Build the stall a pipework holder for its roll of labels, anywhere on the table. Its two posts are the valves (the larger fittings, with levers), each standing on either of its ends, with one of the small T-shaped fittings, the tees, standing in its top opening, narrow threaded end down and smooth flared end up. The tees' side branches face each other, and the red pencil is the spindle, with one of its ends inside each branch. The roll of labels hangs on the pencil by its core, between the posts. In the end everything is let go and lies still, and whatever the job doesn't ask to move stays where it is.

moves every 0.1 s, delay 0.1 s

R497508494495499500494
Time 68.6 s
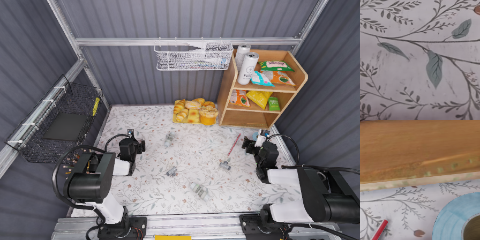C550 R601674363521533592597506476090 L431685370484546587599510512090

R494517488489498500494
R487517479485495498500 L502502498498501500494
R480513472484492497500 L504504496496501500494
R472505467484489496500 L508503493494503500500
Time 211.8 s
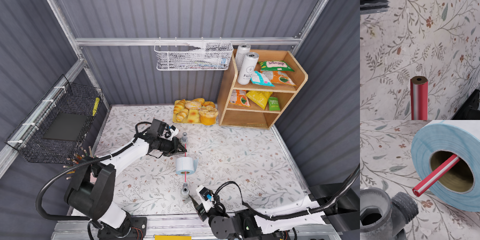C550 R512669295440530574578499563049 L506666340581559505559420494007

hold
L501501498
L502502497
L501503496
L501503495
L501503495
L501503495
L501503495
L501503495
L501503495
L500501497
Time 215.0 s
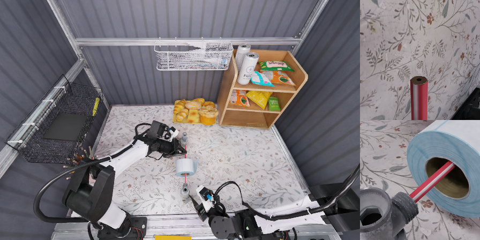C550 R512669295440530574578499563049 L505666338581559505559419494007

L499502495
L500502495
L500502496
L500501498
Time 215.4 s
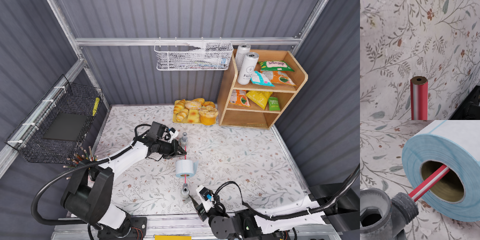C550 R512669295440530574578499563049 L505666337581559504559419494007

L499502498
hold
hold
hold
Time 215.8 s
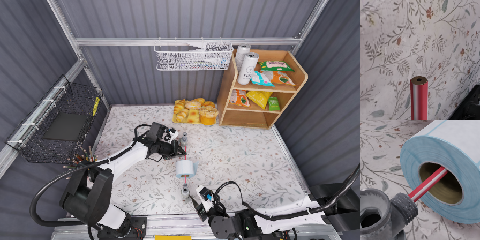C550 R512669295440530574578499563049 L505666336581558504559419494007

hold
R504504500499499497533
R507507500498497494533
R516510503497494490517
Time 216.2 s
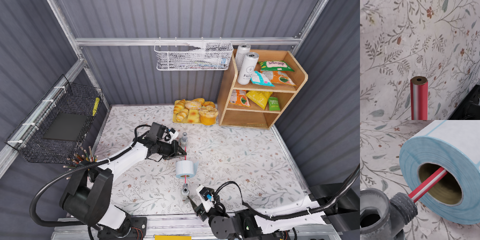C550 R512669295441531574578498563082 L505667336581559504559419494007

R523513505496492487500
R531515506495489485500
R533517506494487483500
R532516505494484484500
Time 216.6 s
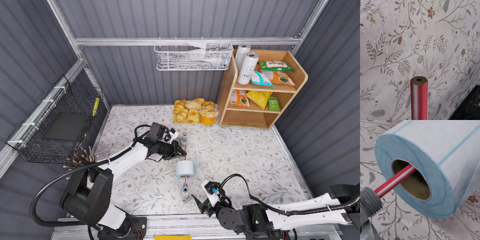C550 R520667299439537570575498566082 L505667336581559505559419495007

R530517503493482485500
R526517501494480486500
R522516499494479488500
R518513499495479490500
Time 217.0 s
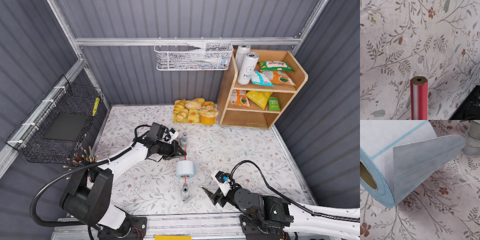C550 R530665305436541565571499571082 L505667336581559505559419495007

R516511500495479491500
R514508502496481493500
R512502505497481495500
R507495507498482498500
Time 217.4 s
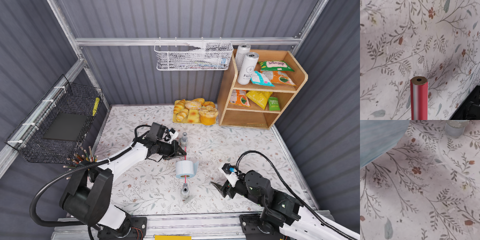C550 R541669312436550559566496575082 L505667336581559505559419495007

R504490511498483500500
R499490512498483501500
R498491513499483502500
R495489515500484503500
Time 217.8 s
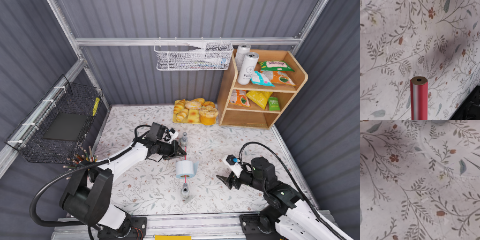C550 R546669320435555553563499578082 L505667336581559505559419495007

R492487517501485505500
R488485520502485506500
R486483523504485507500
R484482525505486507500
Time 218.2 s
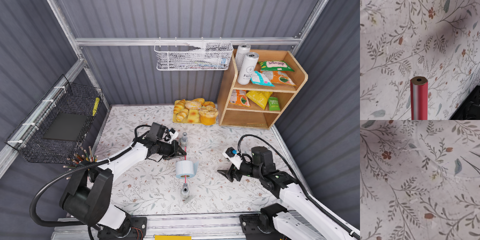C550 R547671327431558544557504582082 L505667336581559505559419495007

R481481527506486508500
R478480527508486509500
R477481529508487510500
R474482528508487510500
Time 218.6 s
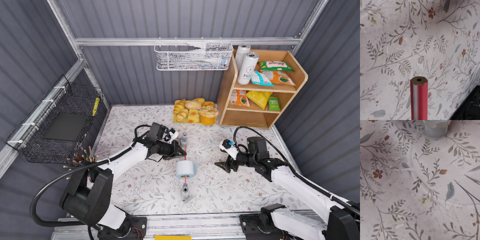C550 R544670335427555539550505586082 L505667336581559505559419495007

R473482529508487511500
R470481530509487511500
R469481530509488512500
R466483528508488512500
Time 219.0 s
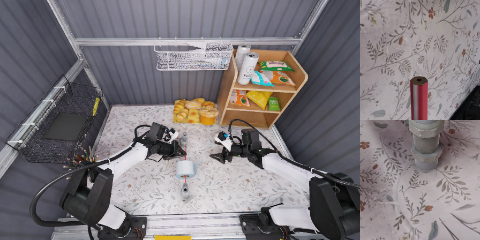C550 R538669347420548536543504590082 L505667336581559505559419495007

R465484526507488512500
R466486522505489512500
R469488519504489511500
R475488512503491510500
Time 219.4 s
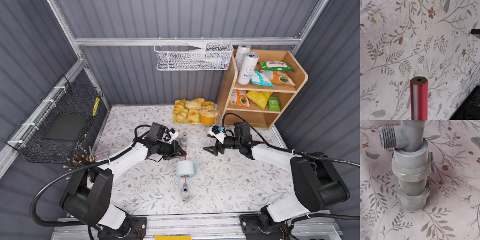C550 R530668356415541533537502593082 L505667336581559505559419495007

R480489508503492508500
R485489501502493507500
R488490498501494506500
R490492496500494505500
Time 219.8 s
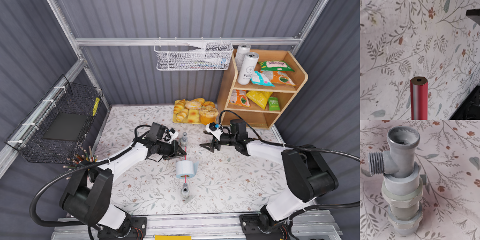C550 R527667359413537532535501594082 L505667336581559505559419495007

R491493496500495504500
R491495495499495504500
R491495496500495503500
R493496496500496503500
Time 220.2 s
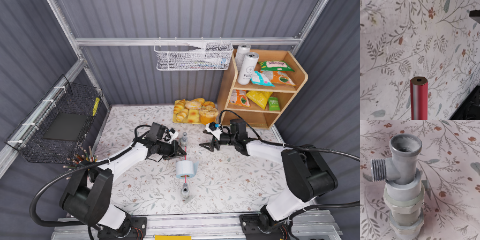C550 R526666359412536531533502594082 L505667336581559505559419495007

R496497498500497502500
R499498499
R500500500
hold
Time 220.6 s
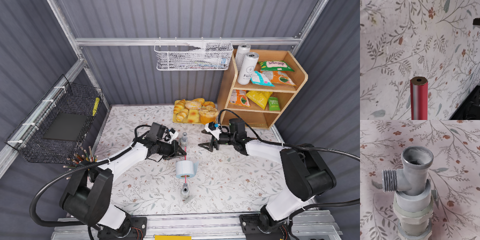C550 R524665358410533527530502595082 L505667336581559505559419495007

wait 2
R498503501
R495505501
R491507502
R488507503
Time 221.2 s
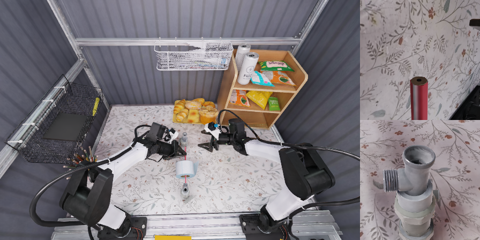C550 R524666358410533527529503596082 L505667336581559505559419495007

R486507505
R486507508
R486507509502503499500
R486507510502503499500
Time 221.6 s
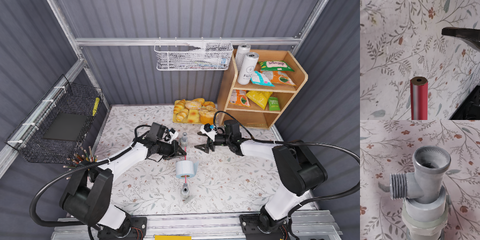C550 R518669358409533524527504596082 L505667336581559505559419495007

R485508510502504499500
R485508510502504499500
R484507510502504499500
R484505511502504499500
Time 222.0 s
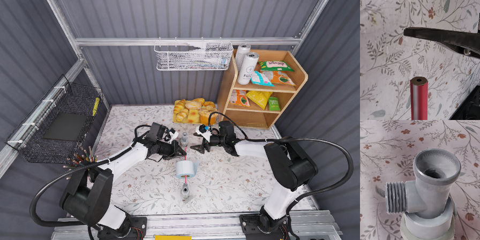C550 R514672359409534524527504596082 L505667336581559505559419495007

R485503512502504500500
R485503512502503500500
R487504511502504500500
R487504511502503499500
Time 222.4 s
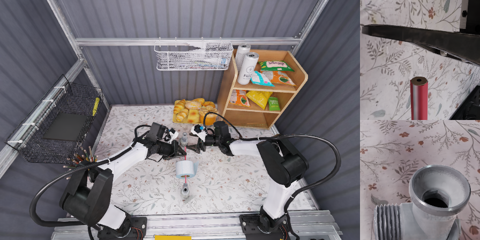C550 R508674361409534524527504596082 L505667336581559505559419495007

R488504509502503499500
R489503510502503499500
R491503509502504499500
R491503508502504499500
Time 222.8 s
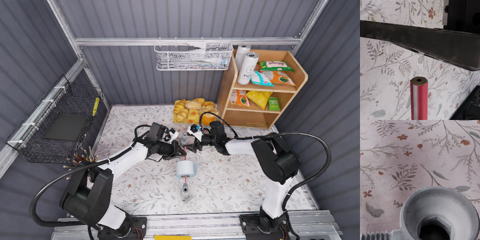C550 R504676362409534524527504596082 L505667336581559505559419495007

R492502508502504500500
R493502507502503500500
R496501507502503500500
R497500507502503499500
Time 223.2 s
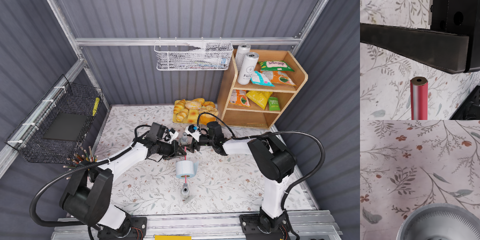C550 R502677363409534524527504596082 L505667336581559505559419495007

R498499506502503499500
R498499506502503499500
R499501505501503499500
R500501504501503499500
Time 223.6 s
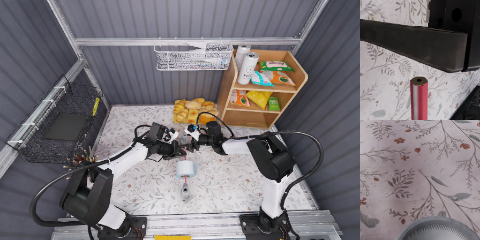C550 R501677363409534525528503596082 L505667336581559505559419495007

R500501504501503499473
R500501504501503499473
R500501503501502499485
R500500503
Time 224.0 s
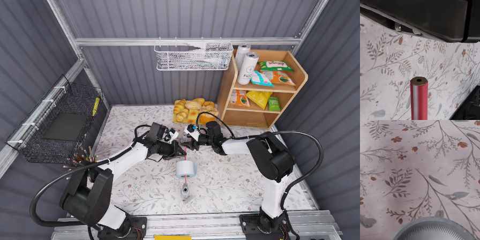C550 R501677364410534526529503596055 L505667336581559505559419495007

R500500502
hold
R500499501501500500491
R500499501501500501491
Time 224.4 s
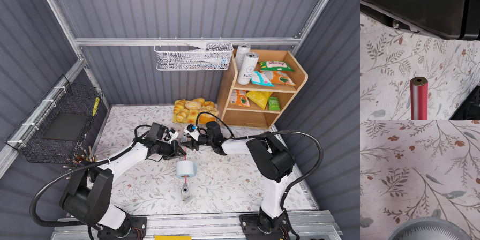C550 R501677364410535527530503595053 L505667336581559505559419495007

R500499501501500501495
hold
hold
hold
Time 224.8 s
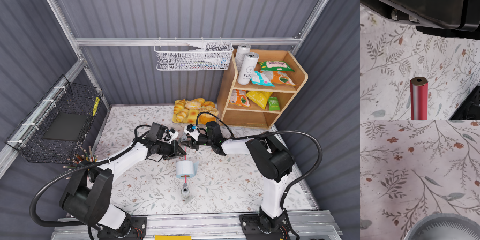C550 R501677364410534527530502595046 L505667336581559505559419495007

R501500500499500500460
R501500500499500500460
R501500499499500500460
R501500499499500500460
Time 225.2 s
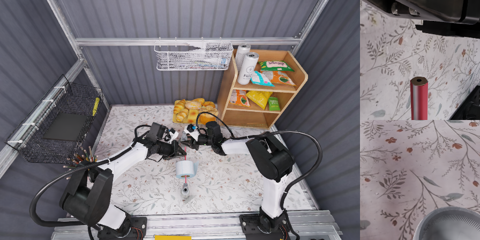C550 R501677365410534528530502595041 L505667336581559505559419495007

R501500499499500500460
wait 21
R501496497
R502491496
R507490492500499500490
R511490490502498500490
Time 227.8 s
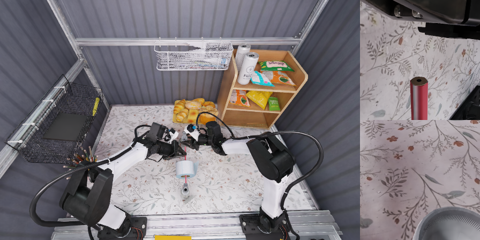C550 R502677363411536527530504595041 L505667336581559505559419495007

R513490489504497501490
R514489490506497501490
R511490492507498502490
R506490493507498502490
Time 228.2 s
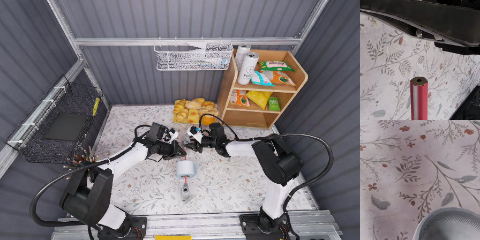C550 R506677358410537525529506595041 L505667336581559505559419495007

R501490496507498502490
R499491499507498502490
R498490500507499502490
R498490501507499502490
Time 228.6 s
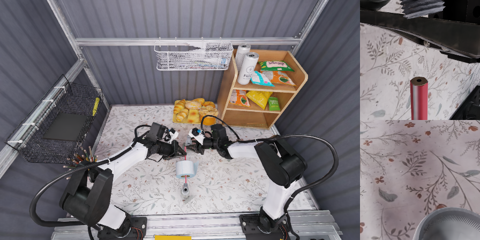C550 R507677357410537525528505596041 L505667336581559505559419495007

R499491502507499502490
R499490503506499502490
R499490503506499502490
R498491502506499502490
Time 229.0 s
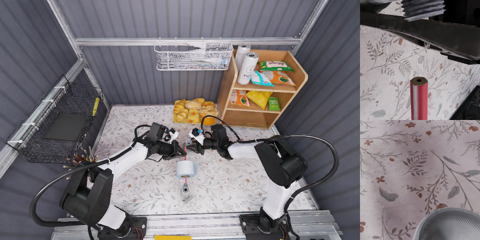C550 R507677357410536525528505596041 L505667336581559505559419495007

R498491503506499502490
R498491503505499502490
R498491504504500502490
R498491504504500502490
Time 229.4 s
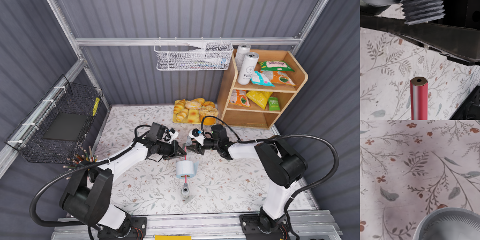C550 R507677356410536524528503596041 L505667336581559505559419495007

R498491503503500502490
R499492503503500501490
R499493502
R499494502
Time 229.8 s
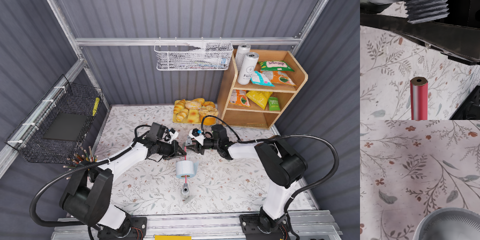C550 R507676357410535525527502596041 L505667336581559505559419495007

R499495502
R499497502
R499498502
R499498502
R500498502
R500498502
R499498502
R499498502
R500499502
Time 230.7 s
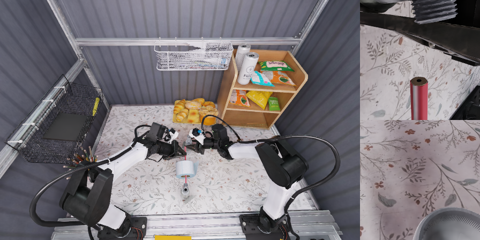C550 R507675357410534525527501596041 L505667336581559505559419495007

R500500501
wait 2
R498502498
R496502497499499500490
R494502496499498500490
R491502495500496500490
R489503493499495500490
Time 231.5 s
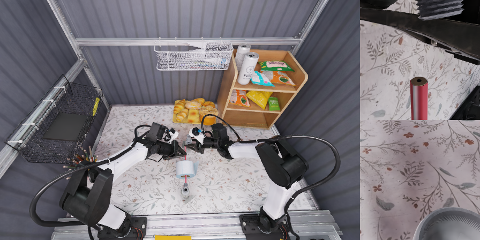C550 R506674358409533526527500596041 L505667336581559505559419495007

R488505491499495500490
R490508488497495499490
R492511487497496499490
R494512488496497499490
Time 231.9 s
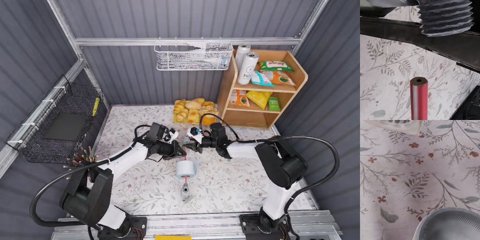C550 R503672356408532523524498597041 L505667336581559505559419495007

R495511489496498499490
R497512490497498499490
R498511491497498499490
R499511492497499499490
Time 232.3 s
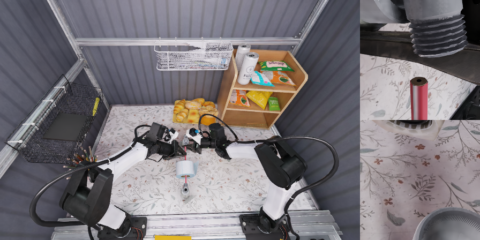C550 R502672356408532522523498597041 L505667336581559505559419495007

R499512492497499498490
R499511492497499499490
R499511492497499499490
R500512493497499498490
R500511494497499499490
R500509495497499499490
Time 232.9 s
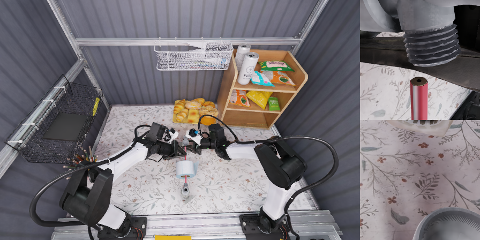C550 R502673354408533521522499598041 L505667336581559505559419495007

R500507498
R501505499
R501505500
R500505500
R500504500
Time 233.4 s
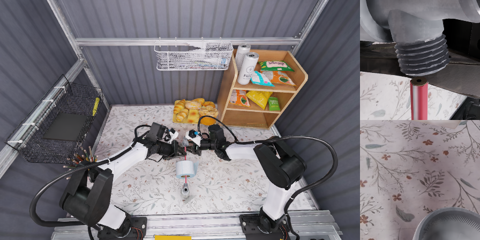C550 R502674353408533520521500598041 L505667336581559505559419495007

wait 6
R501498499
R501497498
R501497497
R500497497
R501497496
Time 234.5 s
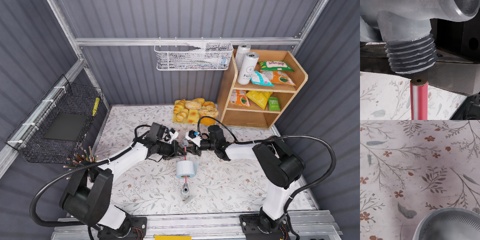C550 R502675353408534520521501598041 L505667336581559505559419495007

R500497496
R500497495
R500497495
R500497494
R500496493
R500495493
R500493493
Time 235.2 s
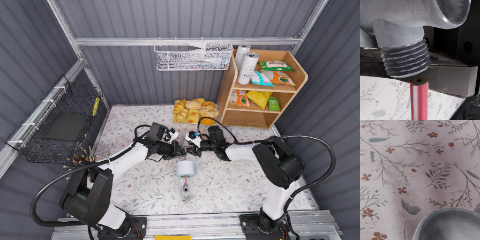C550 R502677352408535519521503598041 L505667336581559505559419495007

R499491494503501501490
R499490494503501501490
R499489494503501501490
R499490494503500501490
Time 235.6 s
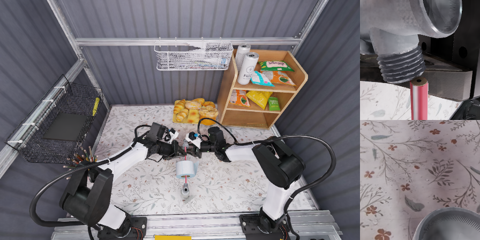C550 R502677351408535520522503597041 L505667336581559505559419494007

R499490494503500501490
R498490495503500501490
R498489495503500501490
R498490495503500501490
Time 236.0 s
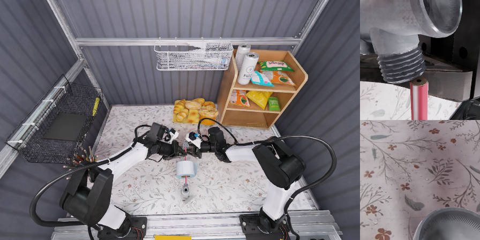C550 R502677351409535520523503597041 L505667336581559504559419494007

R498490495503499501490
R497490496503498501490
R496491497503498501490
R497495497502498501490 L499500502
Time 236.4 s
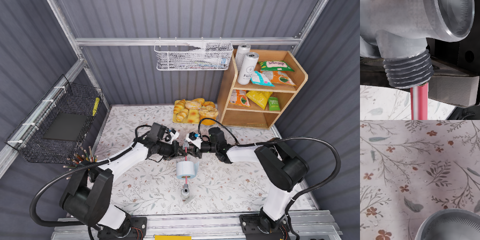C550 R502675350409535521523502597041 L506667335581558504559419494007

hold
R502501502
R502501503
R502501502
R502501502
R502501502
R501501502
hold
R500502501 L499502501
R500504502502500500490 L499503501498499501494
R501505502 L499504501
